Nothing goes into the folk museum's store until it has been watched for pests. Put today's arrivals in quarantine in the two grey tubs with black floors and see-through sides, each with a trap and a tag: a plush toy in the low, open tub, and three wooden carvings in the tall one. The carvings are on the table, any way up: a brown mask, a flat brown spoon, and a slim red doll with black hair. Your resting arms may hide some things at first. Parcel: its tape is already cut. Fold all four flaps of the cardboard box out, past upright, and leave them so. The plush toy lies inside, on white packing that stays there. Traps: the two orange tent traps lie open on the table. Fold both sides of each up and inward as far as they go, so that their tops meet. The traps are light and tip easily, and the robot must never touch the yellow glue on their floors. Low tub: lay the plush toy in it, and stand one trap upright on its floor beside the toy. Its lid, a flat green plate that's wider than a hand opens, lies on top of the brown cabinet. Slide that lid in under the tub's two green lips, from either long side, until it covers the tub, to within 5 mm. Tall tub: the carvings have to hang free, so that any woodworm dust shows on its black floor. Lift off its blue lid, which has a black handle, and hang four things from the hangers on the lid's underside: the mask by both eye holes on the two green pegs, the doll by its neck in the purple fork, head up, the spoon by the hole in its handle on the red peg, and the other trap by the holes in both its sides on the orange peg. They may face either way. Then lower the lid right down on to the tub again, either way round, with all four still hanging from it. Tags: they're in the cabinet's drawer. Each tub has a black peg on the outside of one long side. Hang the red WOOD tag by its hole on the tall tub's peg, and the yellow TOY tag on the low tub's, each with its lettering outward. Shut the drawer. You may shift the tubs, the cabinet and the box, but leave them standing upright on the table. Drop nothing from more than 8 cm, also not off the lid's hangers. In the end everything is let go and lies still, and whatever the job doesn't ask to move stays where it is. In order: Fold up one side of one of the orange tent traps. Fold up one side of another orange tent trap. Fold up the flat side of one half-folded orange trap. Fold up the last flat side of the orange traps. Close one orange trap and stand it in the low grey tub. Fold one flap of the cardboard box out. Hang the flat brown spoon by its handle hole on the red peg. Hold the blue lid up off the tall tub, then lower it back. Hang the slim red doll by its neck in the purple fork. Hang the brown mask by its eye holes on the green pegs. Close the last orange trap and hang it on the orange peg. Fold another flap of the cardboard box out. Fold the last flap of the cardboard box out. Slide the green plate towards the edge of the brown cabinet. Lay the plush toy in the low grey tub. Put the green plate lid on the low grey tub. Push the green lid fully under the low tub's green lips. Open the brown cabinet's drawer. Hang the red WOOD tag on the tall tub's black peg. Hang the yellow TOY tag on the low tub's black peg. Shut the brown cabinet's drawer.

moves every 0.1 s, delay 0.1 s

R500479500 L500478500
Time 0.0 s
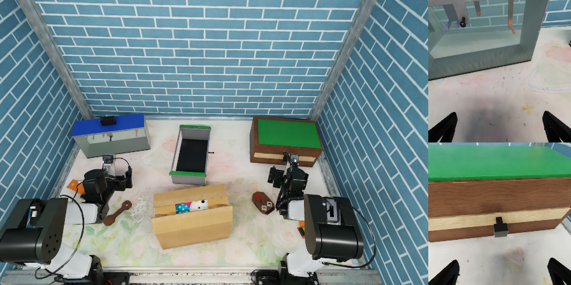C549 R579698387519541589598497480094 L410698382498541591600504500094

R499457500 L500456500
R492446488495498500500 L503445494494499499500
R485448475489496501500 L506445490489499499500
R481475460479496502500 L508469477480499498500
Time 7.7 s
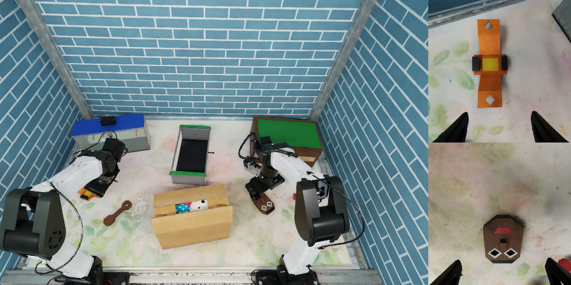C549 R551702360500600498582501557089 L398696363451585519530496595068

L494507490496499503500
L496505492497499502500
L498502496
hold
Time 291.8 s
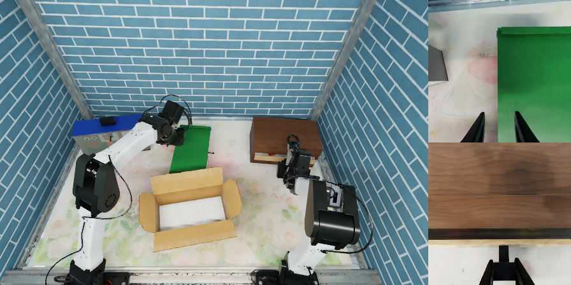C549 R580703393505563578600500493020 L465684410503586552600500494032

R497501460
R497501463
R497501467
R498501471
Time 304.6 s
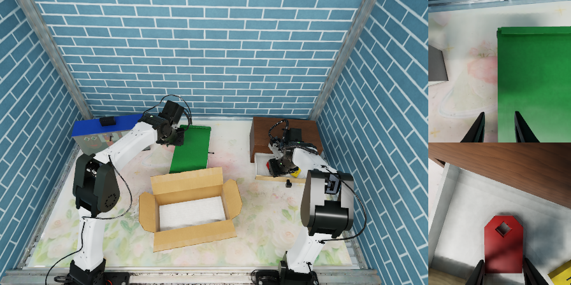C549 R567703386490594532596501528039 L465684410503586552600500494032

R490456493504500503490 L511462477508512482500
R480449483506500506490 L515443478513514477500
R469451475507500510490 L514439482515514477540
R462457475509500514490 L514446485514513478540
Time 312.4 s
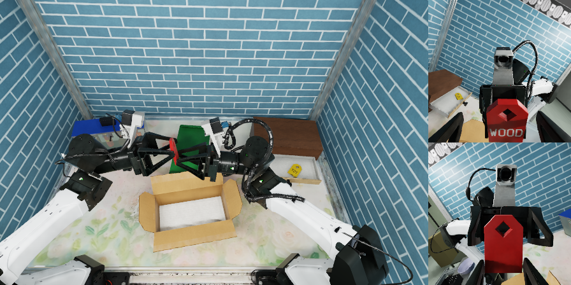C549 R480618339401486499492545589039 L480612344597484516507454411080

L500497499
L500498499
hold
hold
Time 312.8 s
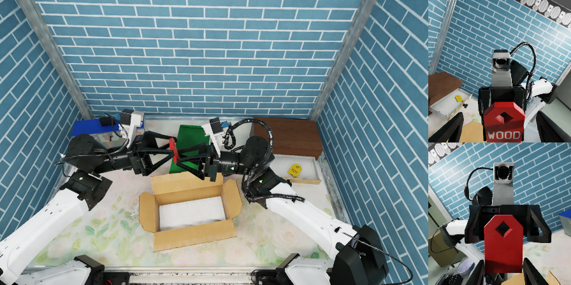C549 R480618339401486499492545589039 L480611344597483516507455411080

hold
hold
L500500500499500501460
L500500500499500501460
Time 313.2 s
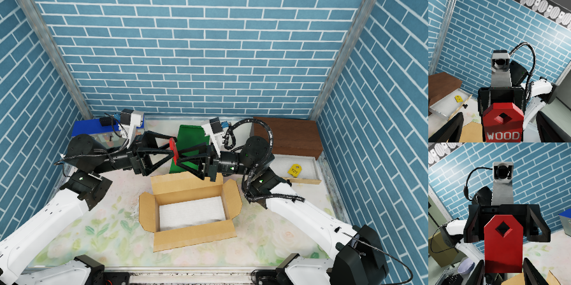C549 R480618339401486499492545589039 L480611343597483515507456411061

L500501500499500501460
L500503501499500501460
L500504501499500501462
L500504501499500501462
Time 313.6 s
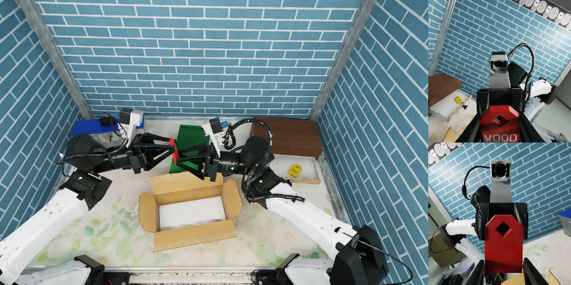C549 R480618339401486499493546589039 L480610343597483515506456410039

L500504501499500501462
L500504501
L500504501
L500503501
R500500500500500500517 L500503501
R500499500500500500517 L500503501
R508500500500500500516 L500503500
R516502501
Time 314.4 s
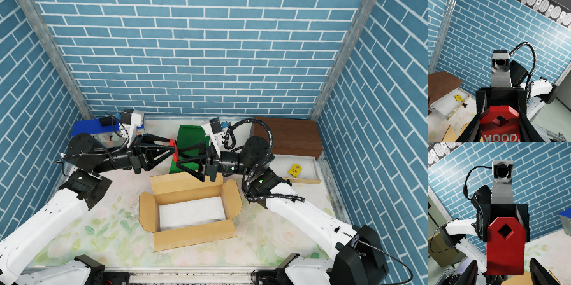C549 R480618339401487498492546589054 L480612344598485516507454412039

R516501501 L500498499
R519498500 L500498499
R518494497 L500498499
R519495496 L500498499
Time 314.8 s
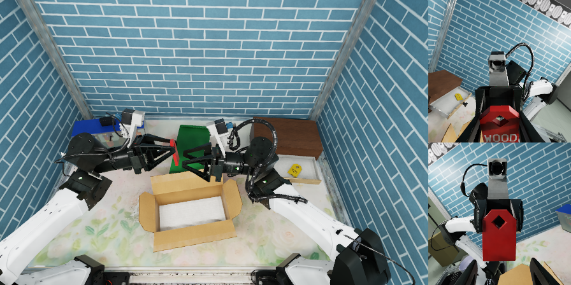C549 R484620340401488499493548588054 L480612344598485516507454412039

R517495497503500502500 L500498499
R514494497503500502500
R513494497503500501500
R513494497
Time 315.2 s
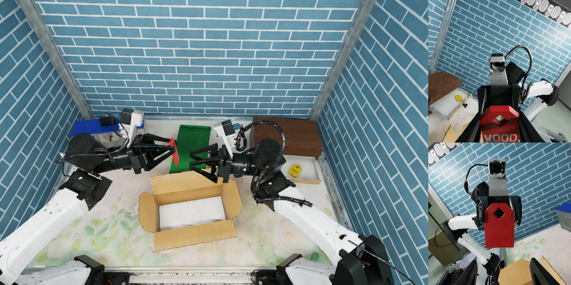C549 R488621340401488499493548588054 L480611344597484516507455411039

R513495497
R511497498
R508497498
R505496499
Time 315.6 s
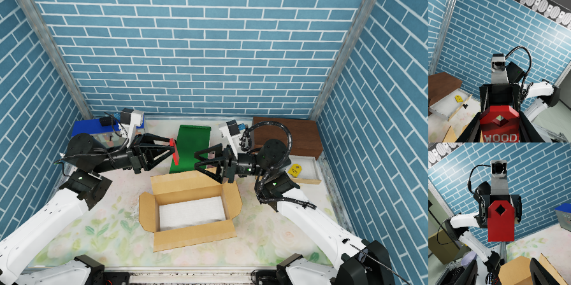C549 R491621339401488498493547588054 L480611343597484515507456411039

R504495498
R504495499
R504495499
R504495500
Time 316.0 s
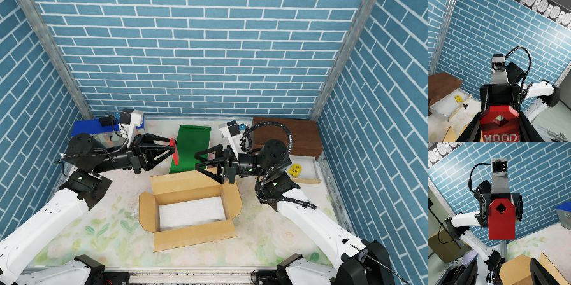C549 R491621339401488497492547588054 L480611343597484515507456411039

R503495500
R502497500
hold
hold
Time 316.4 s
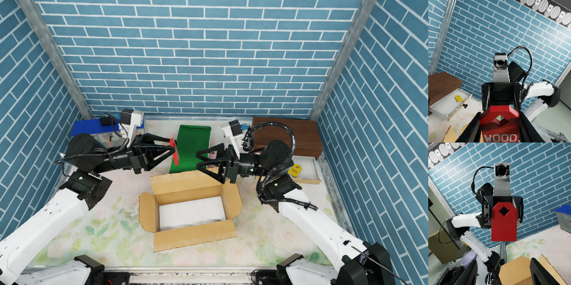C549 R492619339401487498492545589054 L480611343597484515507456411039

hold
hold
R507507506497505498500 L494510510500494501490
R514513511495509497500 L487519521500489502490
R519519515493513495500 L482526529500484502490
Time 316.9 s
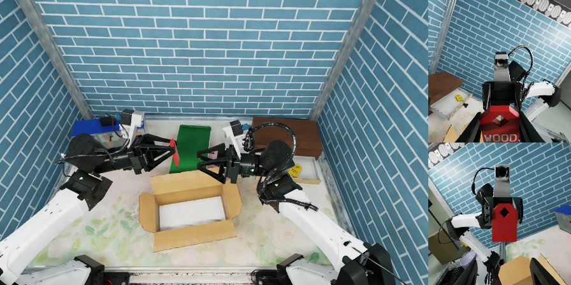C549 R493620339401487500494546589054 L480613344597485516508455411039

R513516514494510495500 L484516524501486501490
R513520516493511494500 L484514523503485501490
R515524518492513493500 L481515525504483501490
R519528520491515493500 L477520529504480502490
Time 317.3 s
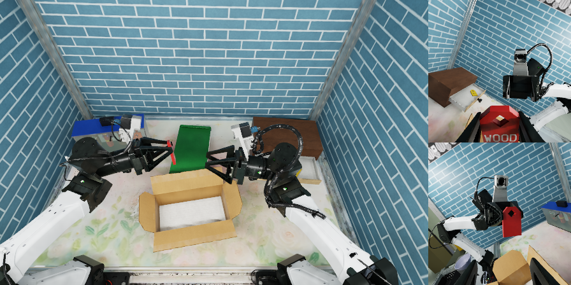C549 R499624343401492512506551586054 L475623352595489531522454414039

R521529519491516492500 L475522531504479503490
R521530519491516492500 L474519530505479504490
R521531518490516491500 L474518529505480504490
R521532518490516491511 L473519529505479504490
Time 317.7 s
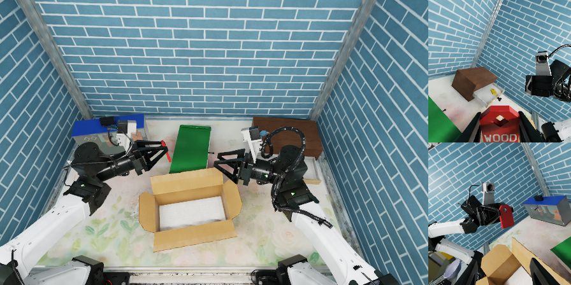C549 R506631348404499528522556580054 L468633361588494548540455420039

R522532518490516491511 L472521530505479505490
R521531518490515491506 L472521529504480505490
R522531517490515490500 L470520529504480506490
R523530516490515490500 L469519528505479506490
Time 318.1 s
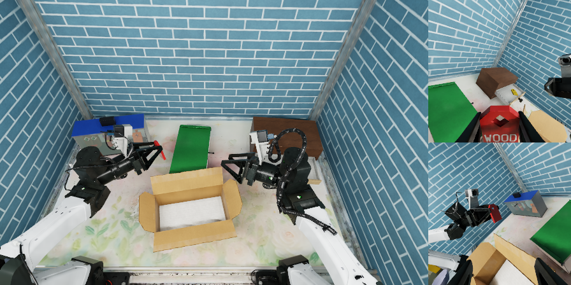C549 R512637353409508541537560571065 L461641368579498561555457428039

R522528515491514490500 L470518527505480506490
R523526515491515490500 L469518526505480507490
R524525515491515490500 L466517526504480507490
R523522514492514490500 L467514524505481507490
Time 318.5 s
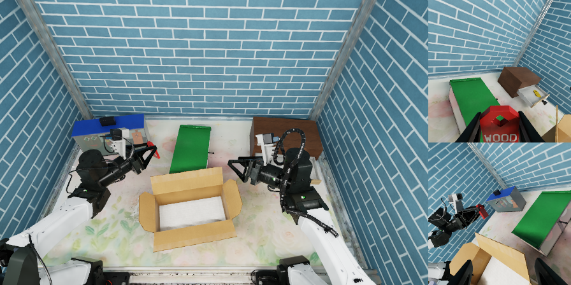C549 R520646358418521554553563556065 L452652376565505576572462441039

R525520514492514490500 L465515523504480507490
R526518514492514489500 L465516522504480508490
R525514513493513490500 L466514520504481508490
R526513514493513489500 L463513520504480508490
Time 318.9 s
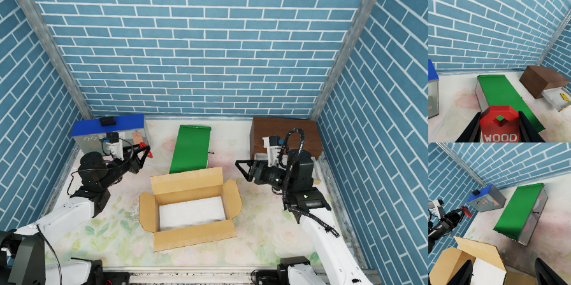C549 R528653362429533563566563541065 L442661382550511586584468456039

R527514514492514489500 L461513519504480509490
R526513513492513489500 L463511518504481508490
R527514513492513489500 L462511517504481509490
R529514513491513489500 L460511517504480509490
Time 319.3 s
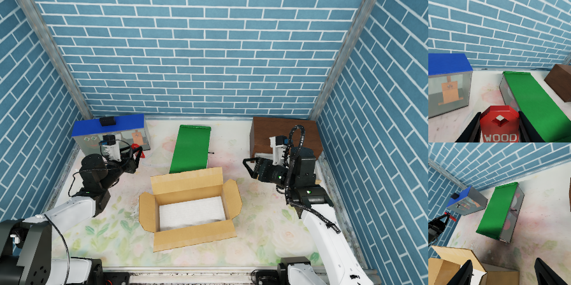C549 R535657365440542568575560528065 L433668387535516592591474469039

R527512512492512490500 L462508515504481509490
R529512513492513489500 L460509514503481509490
R530513513491513489500 L458508514503480509490
R529511512492512489500 L461506513503481509490
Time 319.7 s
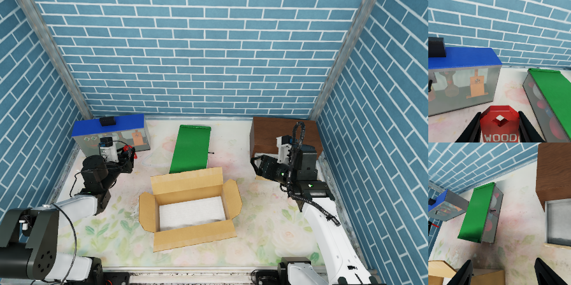C549 R543662369454553571582556512065 L423675391518520596597482486039

R530512513491512489500 L459508512503481509490
R531513513491513489500 L457507512503480510490
R529511513492512490500 L459504511504481509490
R531512513491512489500 L460502517504483508490
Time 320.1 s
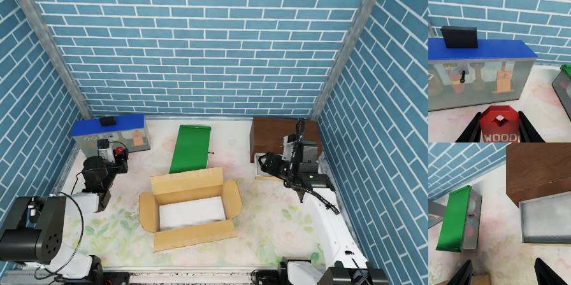C549 R553668374471565570588547493065 L411684394497525597600492505039

R533512514490513489500 L462498524504484508490
R530510513491512490500 L466493527505486507490
R533513514490513489500 L476485522507490505490
R536516514489515489500 L486480513508494503490
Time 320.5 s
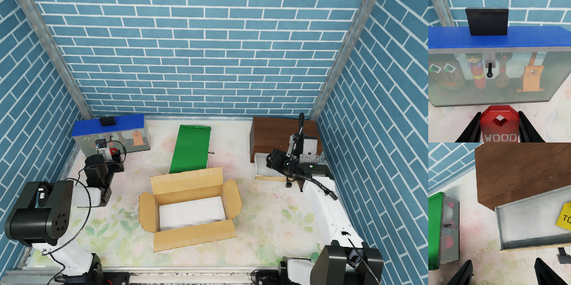C549 R561672378484572567590539479065 L403689398485528595599499516039

R530512513491512491500 L491480508507496502490
R532514512490513490500 L493481507507497501490
R534515512489514490500 L494482507506497501490
R530512512491513491500 L494482507506497501490
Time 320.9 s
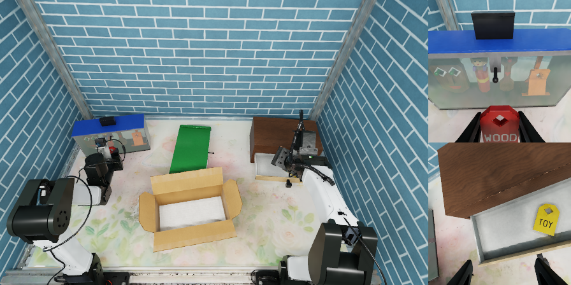C549 R571678383500580560589527464065 L401688400482526595598500518039

R531514510491513491500 L495485506505498501490
R529514508491513491500 L496490503504498500490
R530513509491513491500 L498496501
R522509506493510493500
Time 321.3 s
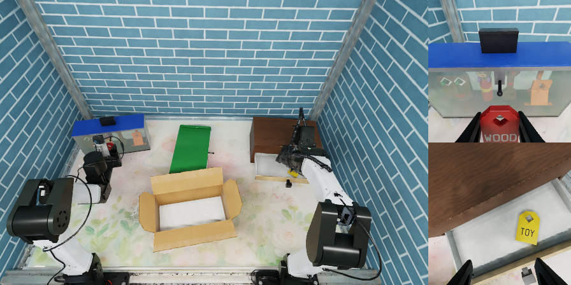C549 R578683386512584554586518452065 L400684401480521596598500520039

R519508503493508493500
R517506502494507494500
R517506504494507494500
R516507503494507495500
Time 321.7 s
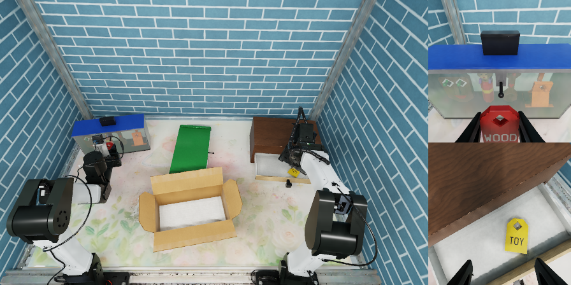C549 R583686388520585548583511445065 L399684401480521596598500521039

R514506501494506495500
R513505501495505495500
R512505501495505496500
R512505501495505496500
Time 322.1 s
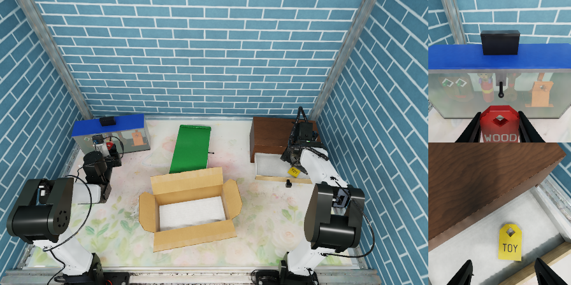C549 R587688389525586545581507441065 L399684401480521596598500521039

R510505501495505496500
R508503500496504497500
R506502499496503498500
R504501499497502498500
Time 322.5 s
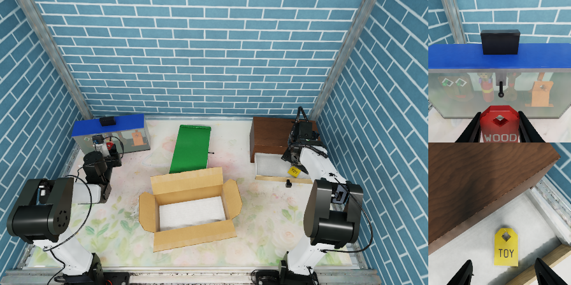C549 R589689389529586542579504439065 L399684401480521596598500521039

R504500499497501498500
R504501499497501498500
R503501499497501498500
R503501499497501499500
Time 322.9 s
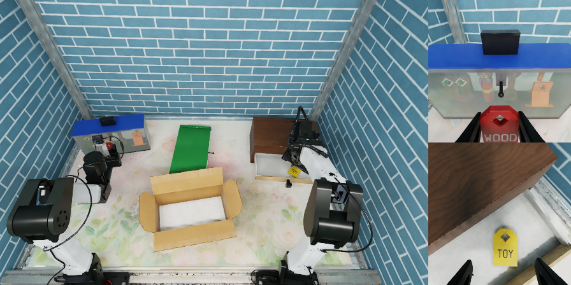C549 R589689389530586541578503438065 L399684401480521596598500521039

R502501498
hold
hold
hold
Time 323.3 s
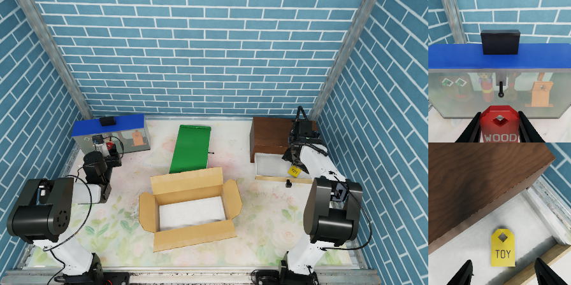C549 R590689389530587539578501438065 L399684401480521596598500521039

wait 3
R502511502 L500500504500501501490
R503521503 L500501508501501501490
R503522503 L500500508
R502525503 L500498509502501502490
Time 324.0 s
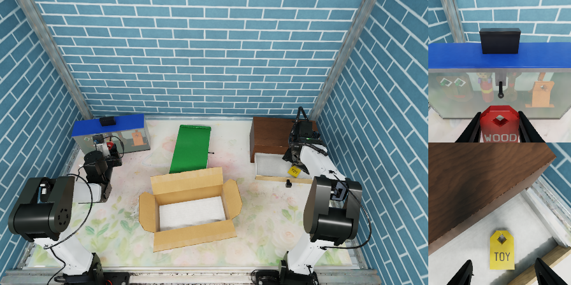C549 R591692389531587538577501437065 L399686403480522595598500521039

R502522504 L500495509503501502490
R502518505 L500494509504502502490
R501517504 L500495508503502502490
R500516504 L500495506503502503490
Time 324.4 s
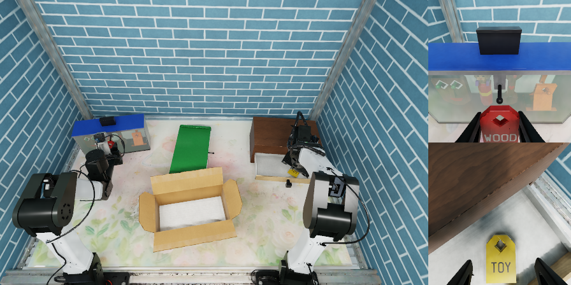C549 R592697390531587538577501436065 L399686405479521596598500521039

R500515503 L500494505503501503490
R500516502 L501494505503501503490
R500514501 L501494504502501502490
R499511501 L501494505502502502490
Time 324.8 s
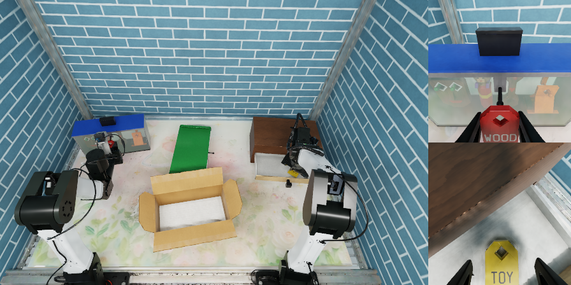C549 R592700391531587538577501436065 L399686406479519596598500521039

R498508500 L500495505502502502490
R498507500 L500497505
R498507499 L500498506
R498507499 L500497504
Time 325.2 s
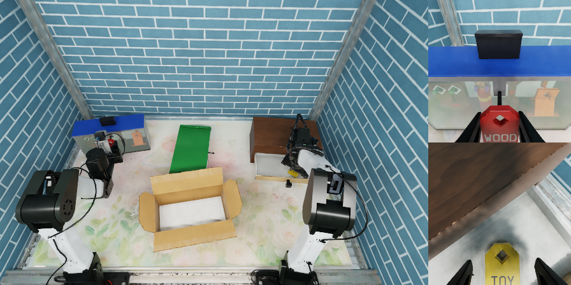C549 R593701391531587539577501436065 L399686407480519596598500521039

R498506498 L501496503
R498504500 L501497502
R498502500 L501497502
L501497501
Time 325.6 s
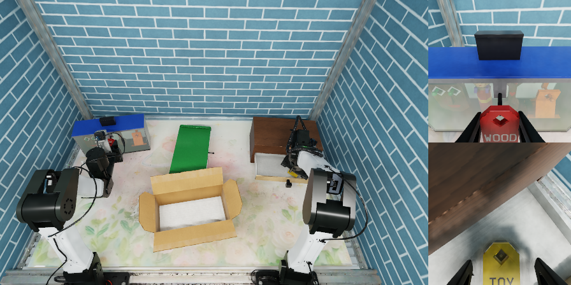C549 R592702391531587539577501437065 L398686408480518596598500521039

L501497501
L501497501
L501498501
L500498501
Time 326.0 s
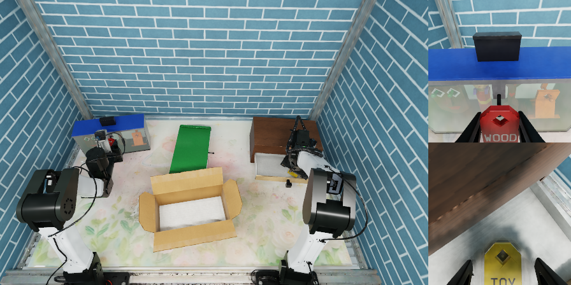C549 R592702391530587539578501437065 L399685408481518596598501520039

hold
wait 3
L499500502
L499500505
L498501507
